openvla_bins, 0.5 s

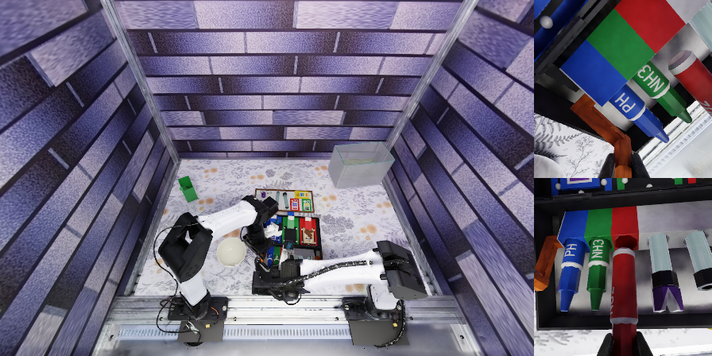R 56 338 762, -1 24 97, 99 14 -2, 16. L -20 290 809, 15 85 51, 65 30 -70, 14. Camera 886, 0 -65 -76

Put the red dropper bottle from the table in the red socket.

129 127 132 128 128 128 1 128 128 128 128 128 128 0
